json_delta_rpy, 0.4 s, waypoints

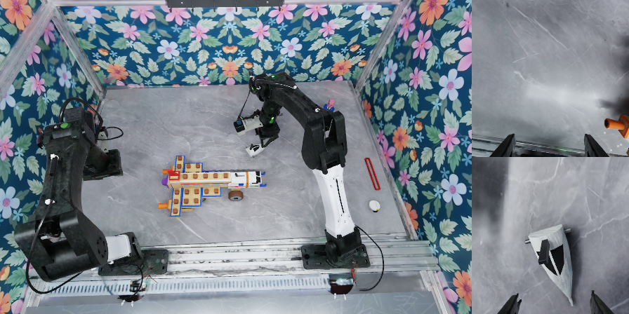R 406 -106 82, -13 14 -98, 97 23 -9, 59. L 224 365 173, 14 3 -99, 17 -99 -1, 54. Camera -148 10 877, 51 -2 -86, -3 -100 1

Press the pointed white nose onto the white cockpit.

{"right": {"position": {"x": 2.1, "y": 5.6, "z": -0.5}, "rotation": {"roll": 6.1, "pitch": -4.8, "yaw": 15.2}}, "left": {"position": {"x": 0.0, "y": 0.0, "z": 0.1}, "rotation": {"roll": 0.0, "pitch": -0.1, "yaw": 0.0}, "grip": 0.55}}
